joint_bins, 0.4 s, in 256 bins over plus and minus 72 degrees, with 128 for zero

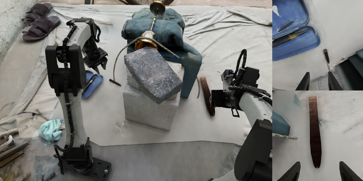R joints -3 93 62 -30 -9 -14, 391 -227 102, 49 13 -86, 23 -97 -1, 68. L joints 17 124 109 -76 9 -42, 404 321 99, 2 -16 -99, 85 -51 10, 32. Camera -116 -17 782, 54 17 -82, 29 -96 -1

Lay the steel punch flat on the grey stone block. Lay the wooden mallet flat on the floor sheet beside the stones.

131 136 126 139 128 128 183 127 139 134 129 132 114 82
